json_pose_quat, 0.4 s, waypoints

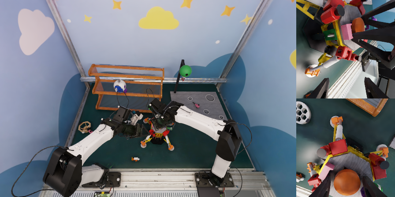R 267 -9 148, 26 11 -96, 42 -91 1, 52. L 202 77 153, 4 -77 -63, -24 -62 75, 59. Camera -138 74 882, 64 -2 -77, 0 -100 2
{"right": {"position": [0.267, -0.009, 0.148], "rotation": [0.027, -0.966, -0.214, -0.140], "gripper": 0.052}, "left": {"position": [0.202, 0.077, 0.153], "rotation": [0.424, 0.897, -0.102, 0.072], "gripper": 0.059}}

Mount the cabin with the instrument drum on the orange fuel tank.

{"right": {"position": [0.264, -0.025, 0.164], "rotation": [0.010, -0.977, -0.161, -0.142]}, "left": {"position": [0.203, 0.077, 0.153], "rotation": [0.424, 0.897, -0.102, 0.073]}}
